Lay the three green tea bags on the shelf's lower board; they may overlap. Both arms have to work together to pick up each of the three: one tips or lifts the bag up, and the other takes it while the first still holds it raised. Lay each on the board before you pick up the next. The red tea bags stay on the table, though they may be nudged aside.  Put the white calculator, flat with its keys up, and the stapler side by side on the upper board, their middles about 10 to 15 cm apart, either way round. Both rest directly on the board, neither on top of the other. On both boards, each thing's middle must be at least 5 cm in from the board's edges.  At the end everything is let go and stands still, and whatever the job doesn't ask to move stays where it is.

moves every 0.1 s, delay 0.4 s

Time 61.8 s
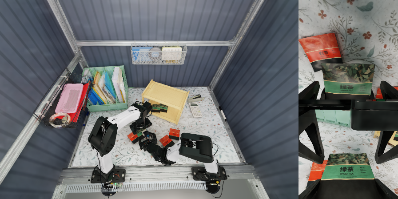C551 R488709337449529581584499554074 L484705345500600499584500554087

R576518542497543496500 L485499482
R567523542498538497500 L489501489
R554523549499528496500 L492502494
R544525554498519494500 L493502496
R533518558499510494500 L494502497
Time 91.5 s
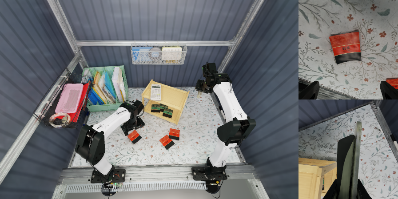C551 R581653397510582556596506474021 L473698338500600499584500555087

R444505495503491502490
R456511511503495503490
R470520525503499503490
R480528532
R487525523501501502490
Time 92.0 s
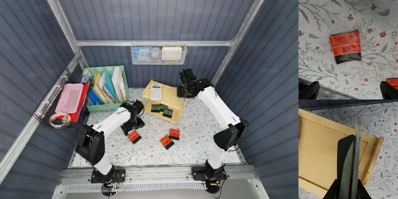C551 R548655385496583555600505501021 L473698338500600499584500555087

R493520512500501502490
R496510505
R497503504
R497499504502501502490
R497499503
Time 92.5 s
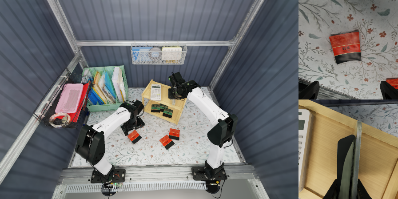C551 R538665391494584555600504505021 L473698338500600499584500555087

R498499502501501502540
R499499501500501501540
R499500499500500501537
R501502497498500500513
R501502496498500499506
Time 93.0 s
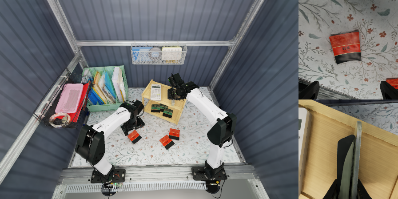C551 R537667392493583555600505504028 L473698338500600499584500555087

R501503496
R501503496
R501502496
R503494491496500498500
R505485486495500498500
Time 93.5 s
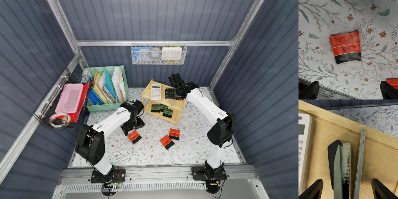C551 R537666393493582557600507503072 L473698338500600499584500555087

R504470483497500499500
R503465481
R500471469498501499500
R499479458498501499500
R498489456498500498500
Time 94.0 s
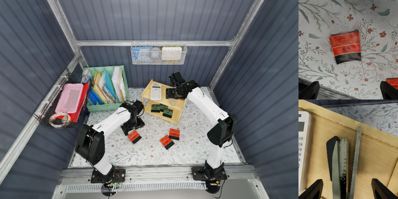C551 R538662390494583555600506503072 L473698338500600499584500555087

R501487461499499499500
R504488477
R504494488
R503502495
R502503496
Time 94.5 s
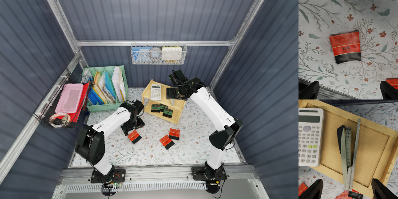C551 R537652379493583555600506504072 L473698338500600499584500555087

R501503497
R501503497
R501502497
R500500498
R500497498
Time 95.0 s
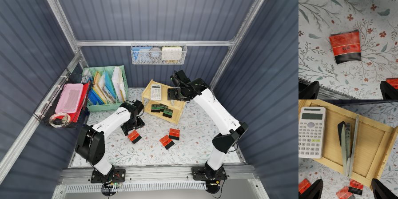C551 R538649375493583556600507503072 L473698338500600499584500555087

R501496499
R501497499
R501497500
hold
hold
hold
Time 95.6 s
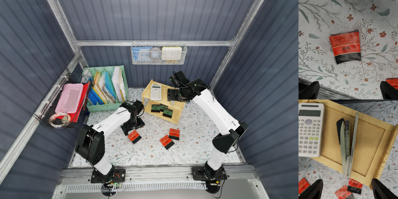C551 R538650375494583555600505503072 L473698338500600499584500555087

hold
hold
hold
hold
hold
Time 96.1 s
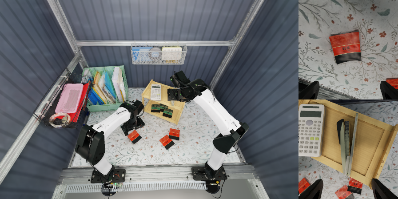C551 R538649374493583555600506503072 L473698338500600499584500555087

hold
hold
hold
hold
hold
